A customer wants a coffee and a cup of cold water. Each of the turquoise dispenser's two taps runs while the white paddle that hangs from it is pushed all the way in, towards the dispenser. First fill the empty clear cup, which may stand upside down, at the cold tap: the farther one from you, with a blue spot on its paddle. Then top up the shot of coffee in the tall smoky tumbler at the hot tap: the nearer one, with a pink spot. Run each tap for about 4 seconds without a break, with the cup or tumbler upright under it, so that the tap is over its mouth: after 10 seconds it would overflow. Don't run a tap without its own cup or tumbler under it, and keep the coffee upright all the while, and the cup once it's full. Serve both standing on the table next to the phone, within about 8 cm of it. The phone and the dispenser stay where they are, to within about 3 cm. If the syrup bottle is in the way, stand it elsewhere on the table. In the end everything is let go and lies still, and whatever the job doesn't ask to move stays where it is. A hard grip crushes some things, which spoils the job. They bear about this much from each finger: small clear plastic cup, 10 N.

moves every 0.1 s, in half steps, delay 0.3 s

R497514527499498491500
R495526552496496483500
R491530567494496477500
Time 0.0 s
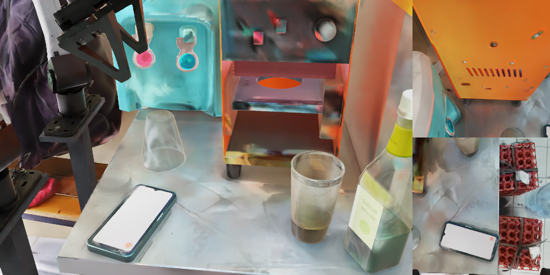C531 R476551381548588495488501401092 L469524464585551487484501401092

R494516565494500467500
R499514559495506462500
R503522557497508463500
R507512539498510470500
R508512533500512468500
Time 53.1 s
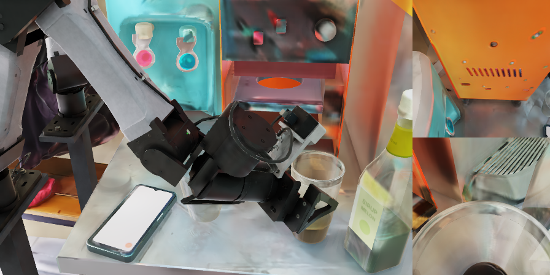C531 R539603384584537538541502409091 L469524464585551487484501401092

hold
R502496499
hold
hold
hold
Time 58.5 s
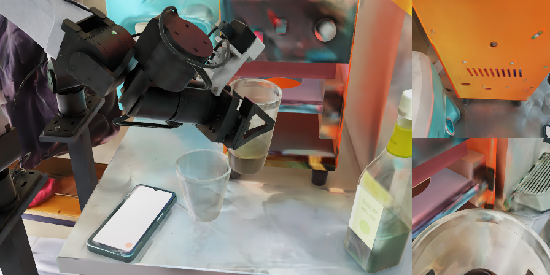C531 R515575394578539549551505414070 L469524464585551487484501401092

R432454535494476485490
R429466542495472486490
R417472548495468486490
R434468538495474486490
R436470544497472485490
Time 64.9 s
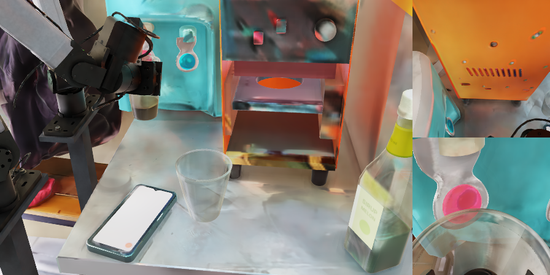C531 R466595475518537591598501480070 L469524464585551487484501401092

R507522531
R507522531
R513516533
R517504532505506497490
R517502535505506497490
R513500530506506498490
R511500526506506498490
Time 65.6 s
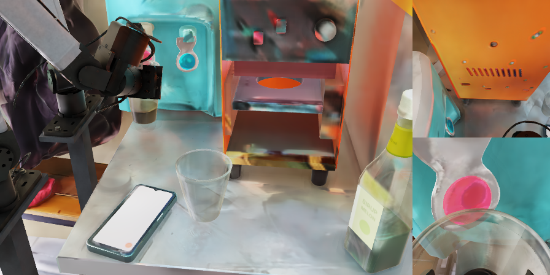C531 R466599480516539591598501482070 L469524464585551487484501401092

R510500525504504499490
R509500528
R507502527
R507502527
R505502521
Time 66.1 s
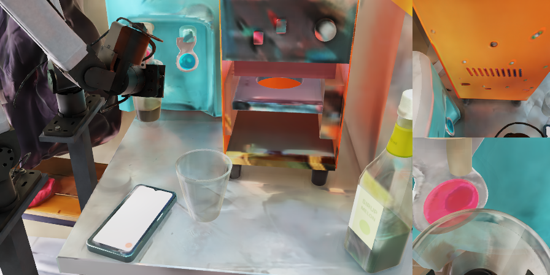C531 R467600483517538591598500481070 L469524464585551487484501401092

R504500517
R504498512
R504498512
R504498512
R502496510
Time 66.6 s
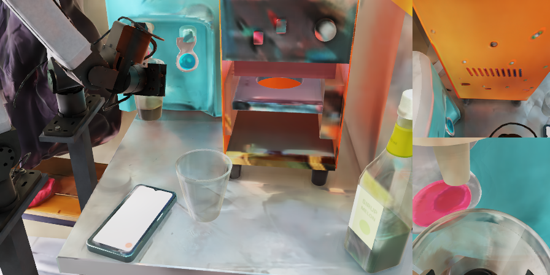C531 R467601485518539591598500481070 L469524464585551487484501401092

R500494507
R500492507
R500492507
R499492506
R499492506
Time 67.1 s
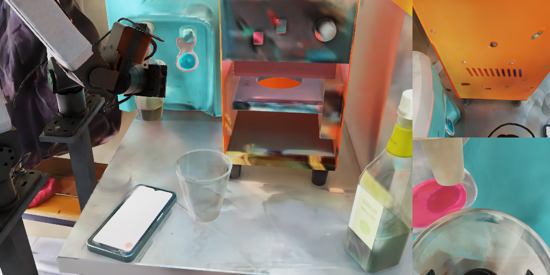C531 R468601486519538590598501480070 L469524464585551487484501401092

R498492504
R498492504
R498492504
R498492504
R498492504
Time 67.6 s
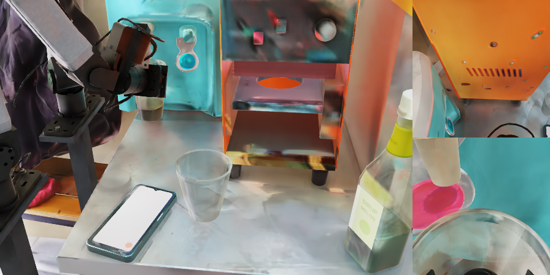C531 R468601486519538590598501479070 L469524464585551487484501401092

R498492504
R498492504
R498492504
R498492504
R498492504
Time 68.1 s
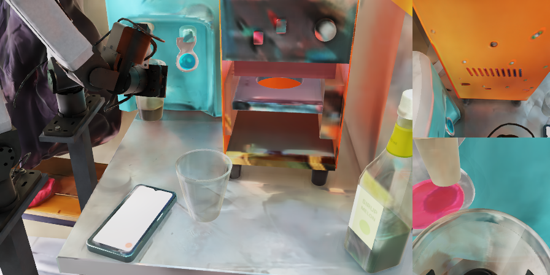C531 R468601486519538590598501479070 L469524464585551487484501401092

R498494504
R498492504
R498492504
R498494504
R498494504
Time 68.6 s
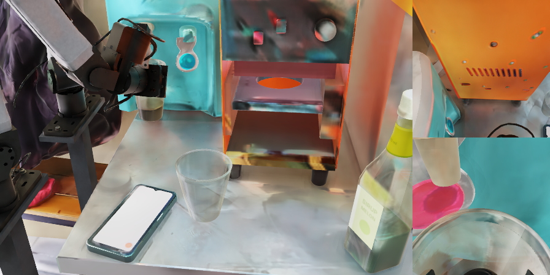C531 R468601486519538590598501479070 L469524464585551487484501401092

R498492504
R498492504
R498494504
R498494504
R498492504
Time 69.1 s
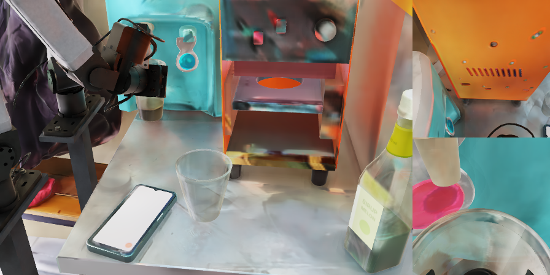C531 R468601486519538590598501479070 L469524464585551487484501401092

R498492504
R498494504
R498492504
R498494504
R498492504
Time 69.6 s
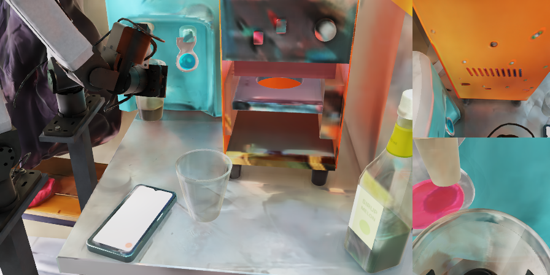C531 R468601486519538590598501479070 L469524464585551487484501401092

R498494504
R498494504
R498492504
R498494504
R498494504
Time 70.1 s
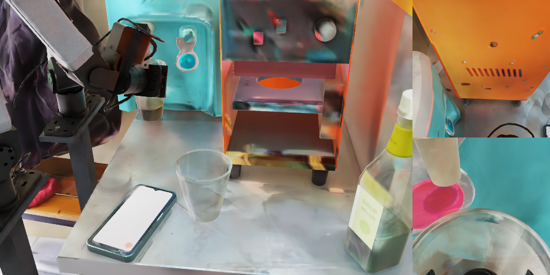C531 R468601486519538590598501479070 L469524464585551487484501401092

R498492504
R498492504
R498492504
R498492504
R498494504
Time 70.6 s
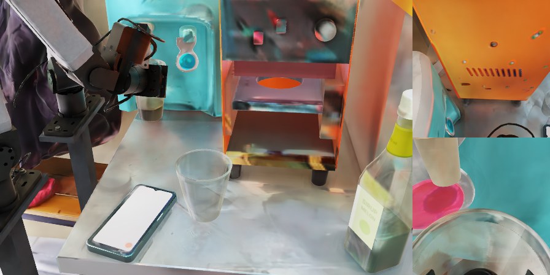C531 R468601486519538590598501479070 L469524464585551487484501401092

R498494504
R498492504
R497484475
R495476447
R494472439
R489474418
R478494408493498507490
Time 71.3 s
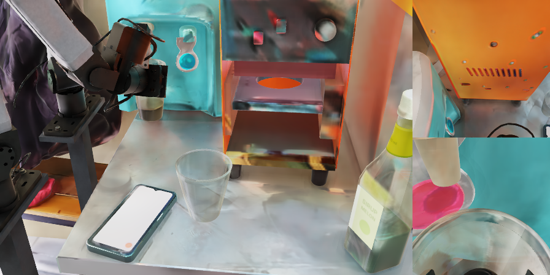C531 R468600486519537591598501480070 L469524464585551487484501401092

R471506398489496512490
R471528413485500517490
R475546408483504521490
R474558403482506527490
R481556384482510527490
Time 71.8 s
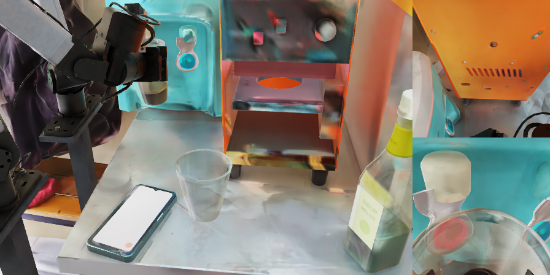C531 R471584473523526594597491479070 L469524464585551487484501401092

R478552408485508525490
R471554413488508525490
R470556411488508525490
R473554395491514526490
R471552416491510526490
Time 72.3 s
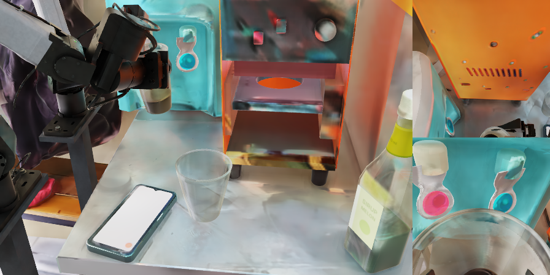C531 R473584459527529592596491474070 L469524464585551487484501401092

R465556425494508526490
R465558422497508527490
R471554413498512526490
R470562426500510524490
R466566451503504525490
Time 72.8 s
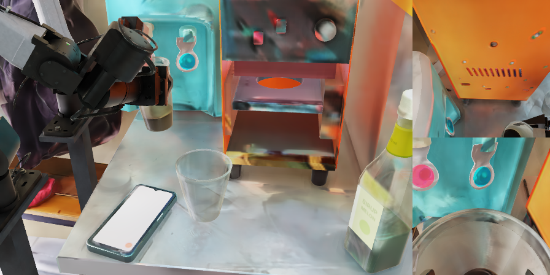C531 R475586442536532588593491466070 L469524464585551487484501401092

R463564467504500524490
R461554479504500524490
R458552488507500524490
R457552494508500526490
R456554496508502529490
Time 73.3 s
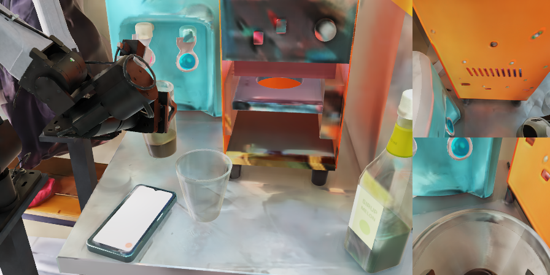C531 R477593431541534585591489461070 L469524464585551487484501401092

R457556498507502527490
R459552497507502524490
R461552496507502524490
R461552496507502524490
R461544496507504524490
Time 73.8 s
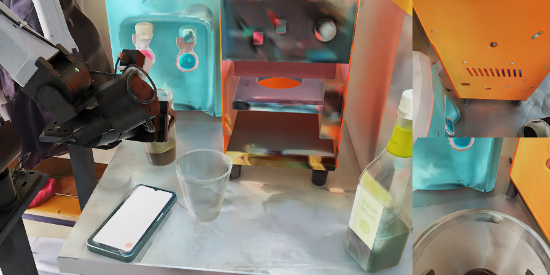C531 R477596431540534585592490462070 L469524464585551487484501401092

R459538497507504524490
R459534497507504524490
R461532496508504526490
R459532497508504526490
R459534497509504528490
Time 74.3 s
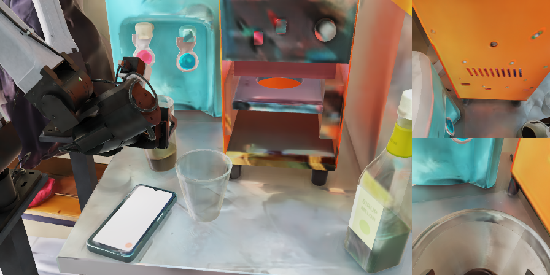C531 R477599431540534585592489462070 L469524464585551487484501401092

R463530499508502526490
R470520502506500523490
R476514504505500518490
R479512505504500517490
R483508504504500512490
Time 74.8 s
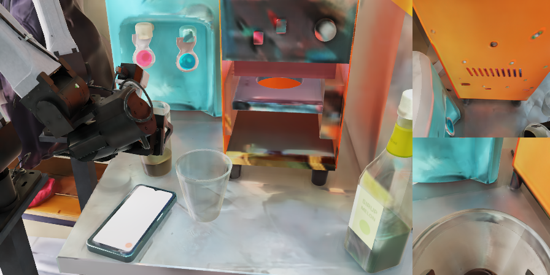C531 R475601430540534585591493460070 L469524464585551487484501401092

R490506502501500509490
R493504500500500507490
R496504501
R497504499
R499504498
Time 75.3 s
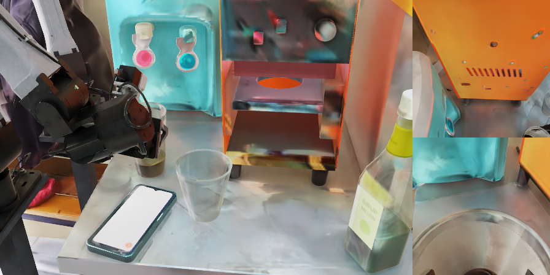C531 R472602431537534586592498461070 L469524464585551487484501401092

R501504497
R501504497
R502504499
R503504498
R503504498
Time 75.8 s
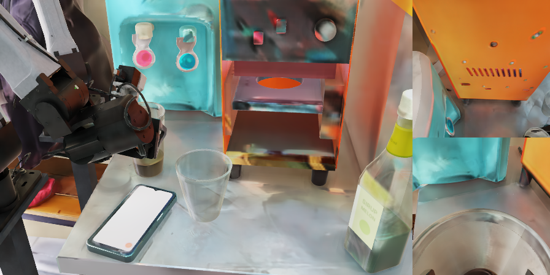C531 R472602431537534587592500461070 L469524464585551487484501401092

R503504498
R503504498
R503504498
R503504498
R503504498497502499523
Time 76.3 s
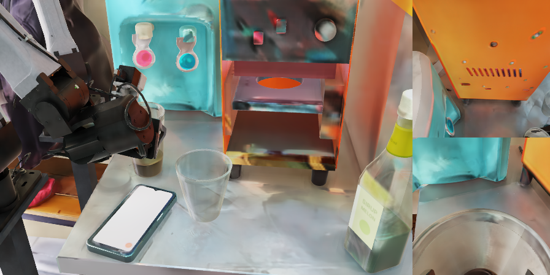C531 R472602431536535587592500461070 L469524464585551487484501401092

R503504498497502499523
R502500499499500498516
R502494503
R501490504504498495500
R501490504504498495500
R502480503504498495500
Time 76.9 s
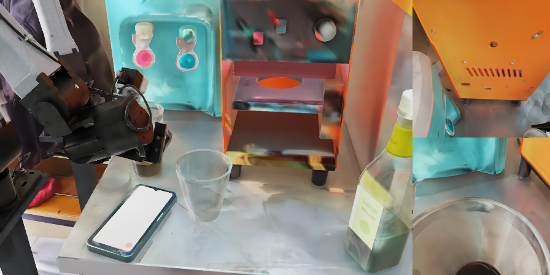C531 R472604430537538585591501459091 L469524464585551487484501401092

R499470503504498495500
R499460503504498495500
R502450503503498493500
R503448501504498495500
R500450500505498497500
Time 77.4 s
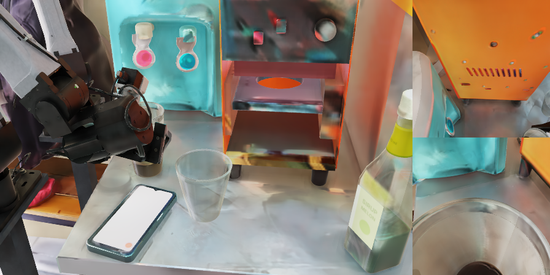C531 R471603430537538585591501459091 L469524464585551487484501401092

R496452498
R493450497505498497500
R493448493504498495500
R492446491503496493500
R490440490501496494500
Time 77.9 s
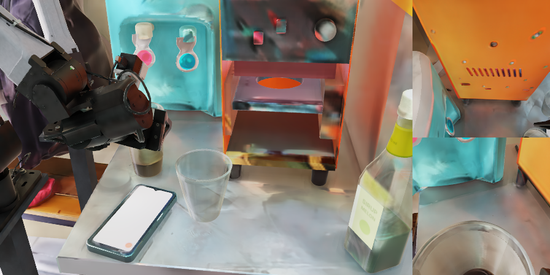C531 R472596430537538585591502459091 L469524464585551487484501401092

R489436488499496496500
R483416483496496498500
R478400479491496501500
R476422487491496501500
R473460497495496503500
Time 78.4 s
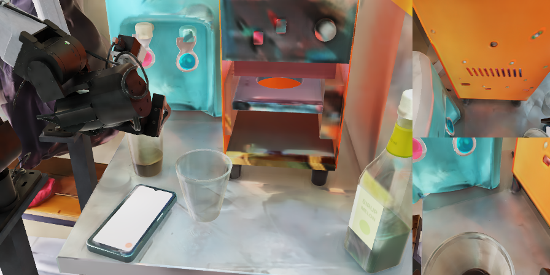C531 R472587426538539584591501459091 L469524464585551487484501401092

R471494503497496507500
R481502501
R489498498
R493496497
R496496498
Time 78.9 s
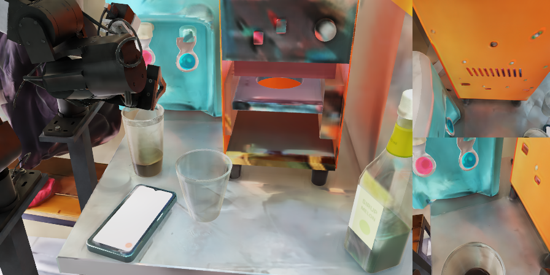C531 R470577425536541584592502460091 L469524464585551487484501401092

R499494498
R501494497
R502494499
R502496499
hold
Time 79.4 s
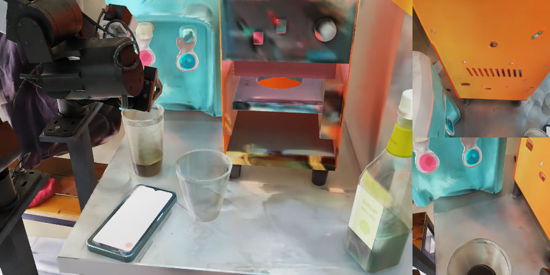C531 R469577425535542584592501461091 L469524464585551487484501401092

hold
hold
hold
hold
hold
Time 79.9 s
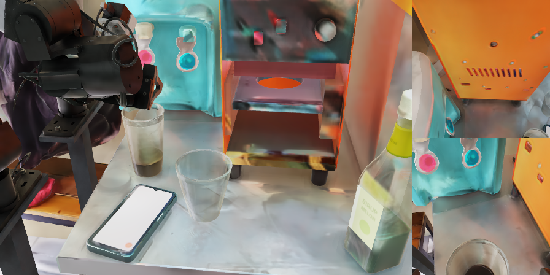C531 R469577425536542583592500461091 L469524464585551487484501401092

hold
hold
hold
hold
hold
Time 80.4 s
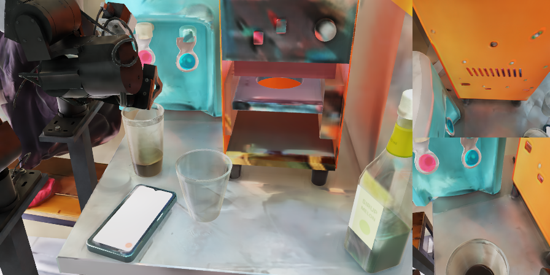C531 R469577425536542583592500461091 L469524464585551487484501401092

hold
hold
hold
hold
hold
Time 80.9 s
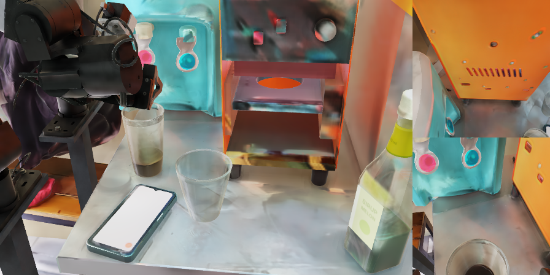C531 R469577425536542583592500461091 L469524464585551487484501401092

done
